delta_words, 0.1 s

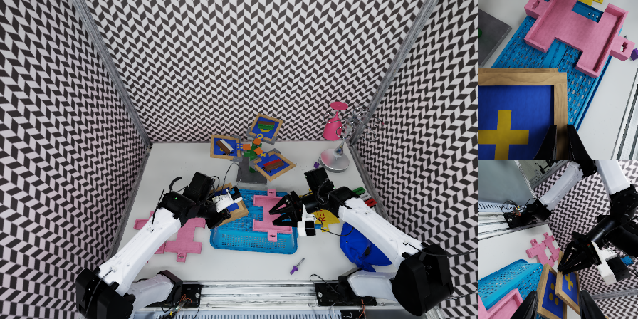R 106 655 290, -94 18 -29, -30 -85 44, 41. L -52 716 328, 55 81 22, 40 -3 -91, 12. Camera 905, -1 78 63, 100 1 0

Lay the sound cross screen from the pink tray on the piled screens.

R right 0 open 1 L left 3 down 12 away 6 tipaway 1 ccw 1 tipleft 2 close 12
